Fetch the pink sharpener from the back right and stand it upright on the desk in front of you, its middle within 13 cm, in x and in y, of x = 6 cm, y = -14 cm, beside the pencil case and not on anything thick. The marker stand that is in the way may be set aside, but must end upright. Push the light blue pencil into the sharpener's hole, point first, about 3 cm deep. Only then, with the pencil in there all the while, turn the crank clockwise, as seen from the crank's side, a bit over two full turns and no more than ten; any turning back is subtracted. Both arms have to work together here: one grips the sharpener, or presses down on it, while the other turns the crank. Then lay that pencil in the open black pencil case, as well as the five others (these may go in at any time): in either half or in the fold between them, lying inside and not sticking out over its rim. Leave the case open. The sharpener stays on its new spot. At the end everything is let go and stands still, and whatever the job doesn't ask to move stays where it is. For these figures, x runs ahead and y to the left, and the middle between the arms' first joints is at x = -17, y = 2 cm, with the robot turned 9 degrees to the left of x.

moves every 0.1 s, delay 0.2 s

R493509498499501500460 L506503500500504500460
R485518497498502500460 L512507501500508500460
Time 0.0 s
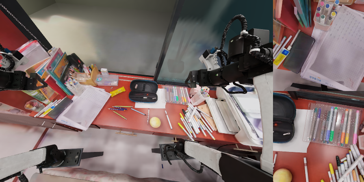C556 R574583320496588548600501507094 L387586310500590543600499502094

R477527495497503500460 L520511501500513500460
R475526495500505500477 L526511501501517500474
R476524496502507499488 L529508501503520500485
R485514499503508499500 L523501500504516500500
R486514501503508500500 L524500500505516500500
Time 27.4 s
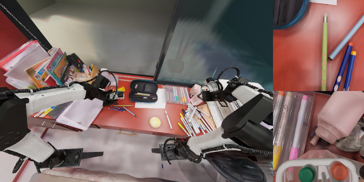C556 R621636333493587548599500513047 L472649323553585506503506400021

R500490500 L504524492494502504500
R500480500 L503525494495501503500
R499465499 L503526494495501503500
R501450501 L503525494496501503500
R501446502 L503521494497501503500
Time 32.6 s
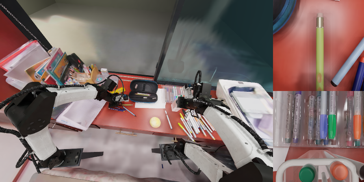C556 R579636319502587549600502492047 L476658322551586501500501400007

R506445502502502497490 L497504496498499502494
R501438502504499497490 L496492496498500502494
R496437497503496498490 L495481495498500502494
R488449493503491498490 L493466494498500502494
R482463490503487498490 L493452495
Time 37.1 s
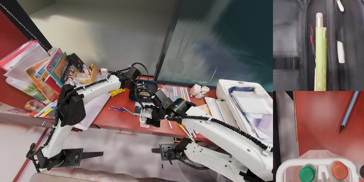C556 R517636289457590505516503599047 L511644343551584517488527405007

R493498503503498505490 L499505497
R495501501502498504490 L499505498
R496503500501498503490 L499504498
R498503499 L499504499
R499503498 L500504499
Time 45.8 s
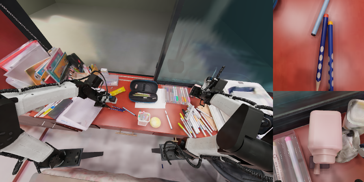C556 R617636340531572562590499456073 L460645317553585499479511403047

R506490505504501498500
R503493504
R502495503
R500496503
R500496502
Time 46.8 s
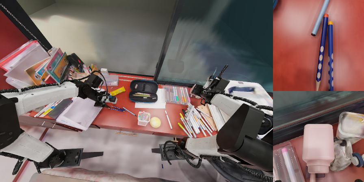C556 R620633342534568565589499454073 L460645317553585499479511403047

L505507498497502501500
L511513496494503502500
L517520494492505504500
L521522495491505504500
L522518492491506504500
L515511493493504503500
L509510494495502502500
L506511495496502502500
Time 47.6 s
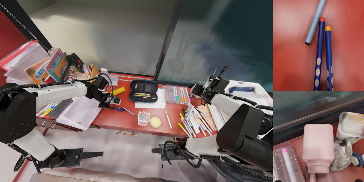C556 R620633342534568565589499454073 L465653316549586490475503403047

L505510495496502502500
L505512496497502502500
L506511497
L506512497
L506513497
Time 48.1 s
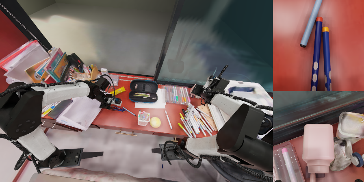C556 R620633342534568565589499454073 L465655315548587488475501403047

L505514497
L504515497
L504514495
L503513495
L503510495
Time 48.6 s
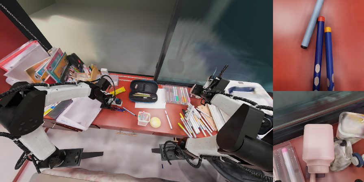C556 R620633342534568565589499454073 L466657316549587489475501403047

L503510495
L503510494497501501500
L503510494497501501500
L503508495
L502504497
L501503497
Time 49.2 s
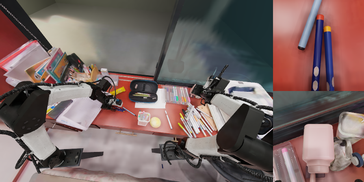C556 R620633342534568565589499454073 L466659315548587487474500403047

L501503497
L501503497
L501503497
L500503497
L500503497
L500503497
L500503497
L500503497
L499503497
L499503497499500501460
L499503498499500501460
L498503497499500501474
L496501497499500502487
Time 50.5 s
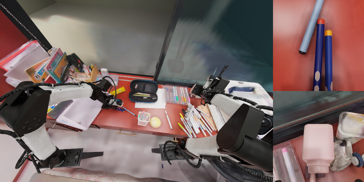C556 R620633342534568565589499454073 L468658315549586488474501404013

L496501498499500502487
L496501498499500502487
L496490498
L496478498
L496455498
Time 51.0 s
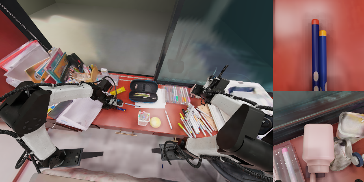C556 R620633342534568565589499454073 L468658315549586487474501404013

L498432502
L512422513505498499490
L525419519509497498490
L533438520510496497490
L534458520509495498490
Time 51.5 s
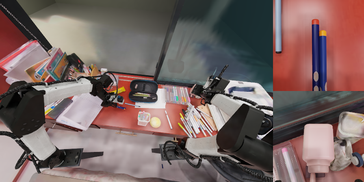C556 R620633342534568565589499454073 L472645317547587485473498404013

L532475521508493499490
L522485520506494500490
L524487524508493499490
L529483529510493498490
L538479535513493497490
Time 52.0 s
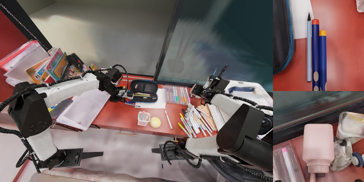C556 R620633342534568565589499454073 L485640320547588490476502403013

L531478530512495496490
L531479531512494495490
L532479533512494495490
L540477539514493495490
L532477532513494495490
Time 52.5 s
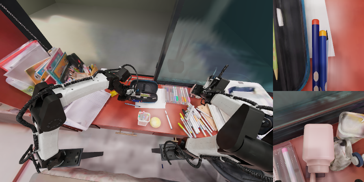C556 R620633342534568565589499454073 L497641327546589497480507402013

L530477530512494495490
L528476530512494495490
L530475533512494495490
L520477525510495496490
L509485517508496497490
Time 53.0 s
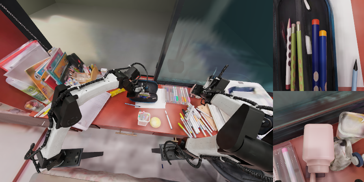C556 R620633342534568565589499454073 L511641334549587506484516403013

L501491513506497498490
L500494514506497498490
L501495515506497497490
L502496515507497496490
L502495515507498496490
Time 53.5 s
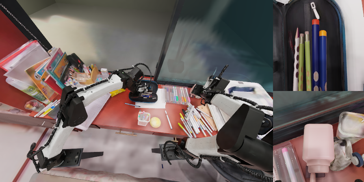C556 R620633342534568565589499454073 L512643335547588508486516402013

L503493516507498496490
L505489517508498495490
L504489517508498495490
L503489516507498496490
L503485516507498496490
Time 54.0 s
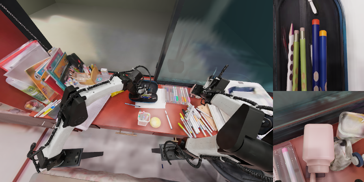C556 R620633342534568565589499454073 L512648335547588508486516402013

L504483516508498495490
L504482516508498495490
L504482516508498495490
L503481514507498496490
L501482511505499497490
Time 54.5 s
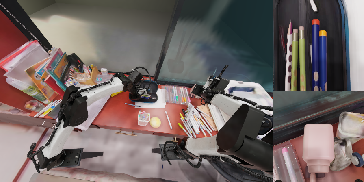C556 R620633342534568565589499454073 L513649336548587510486518403013

L500484508503499497490
L500485506503499497490
L501485504503500497490
L501486502
L500487501
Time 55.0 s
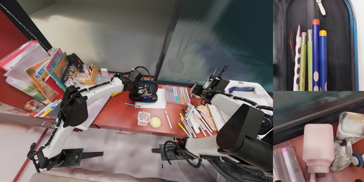C556 R620633342534568565589499454073 L514648338549586512487521403013

L499491500
L499496500
hold
L498504499
L498504499
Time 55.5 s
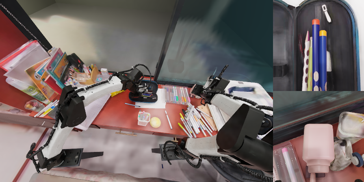C556 R620633342534568565589499454073 L514643338551585514488524404013

L499504499
L499502500
L499502500
L499502500
L500502499
L500502499
L500502499
L500506499
L500511499
L500519499
L502524500
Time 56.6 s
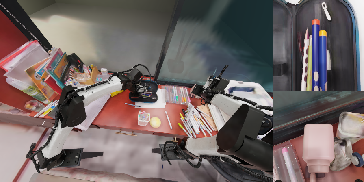C556 R620633342534568565589499454073 L513645338550585514488523403013

L503522501
L504518503
L504513503501500499514
L504511502500500500510
L503509501499500500508
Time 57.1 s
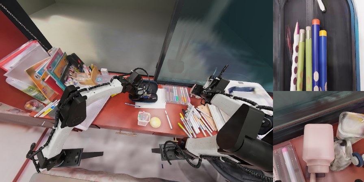C556 R620633342534568565589499454073 L513650338550585514488523403014

L502508500
L502490500
L502472500
L496460497497503500507
L489456492496506499507
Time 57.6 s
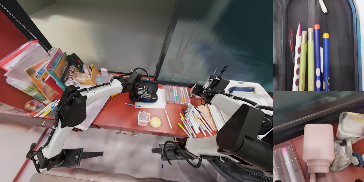C556 R620633342534568565589499454073 L514648338551585514488524404023

L474472480490511497500
L465482472487516494500
L471489473488515494500
L472495470488518492500
L474497465487521491500
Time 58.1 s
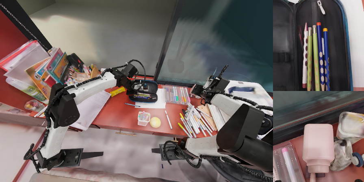C556 R620633342534568565589499454073 L504637337555583505482518403029

L478498466488519492500
L477494466487520490500
L473493465487520489500
L476494466487518491500
L477500467487517492500
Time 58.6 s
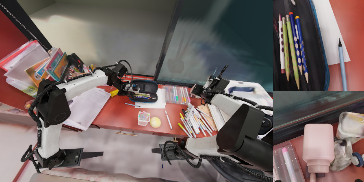C556 R620633342534568565589499454073 L494638330561578486465510407029

L482504468488516492500
L483508468488514493500
L483510471487512494500
L486509474488510494500
L490508477489508495500
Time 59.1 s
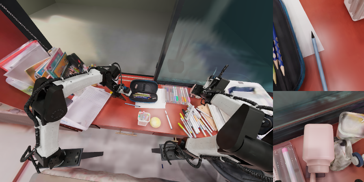C556 R620633342534568565589499454073 L486640325563572472452507413029

L493511477488507497500
L494511479488506498500
L494513480488505498500
L493516481487504499500
L493518481486504499500
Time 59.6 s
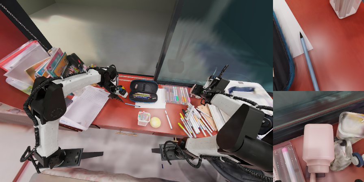C556 R620633342534568565589499454073 L483640322564570467446510416029

L494518481486503500500
L495517481486502500500
L497515482486502501500
L497514483486501501500
L498513484487501501500
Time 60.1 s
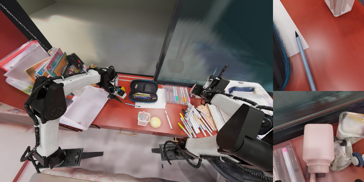C556 R620633342534568565589499454073 L482641322564569465444510418029

L498512485487501500500
L498510487489501501500
L498504490492500500500
L499498495496500500500
L500496498
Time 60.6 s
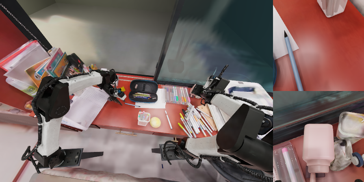C556 R620633342534568565589499454073 L481646318563565458443501418029

L500498499
hold
L501499502
L501499502
L500499502
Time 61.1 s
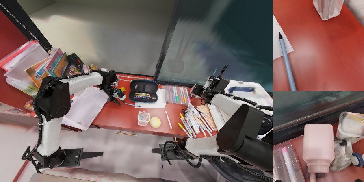C556 R620633342534568565589499454073 L481645317563564456443499418029

L500499502
L501499502
L500499502
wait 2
R503504506500501500494 L506502503501496500500
R506508511500501500494 L512506505501492500500
R512516521 L523513508501484500500
R518522530 L531516511501477500500
R518518531 L538512514503475499500
R515510526503501498500 L543503519507475497500
R512501519504501497500 L534495522509481497500
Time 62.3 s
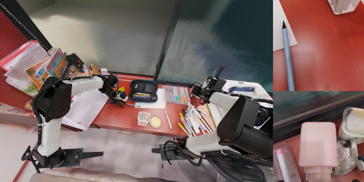C556 R622641346533571562589499454068 L485654317567564464459492409029

R511502517504501497500 L523491521509485497500
R510508516503501498500 L515488519508489497500
R509513516503501498500 L510492513507493498500
R509514515502501498500 L508494509507496499500
R508507514503501498500 L507494507507497499500
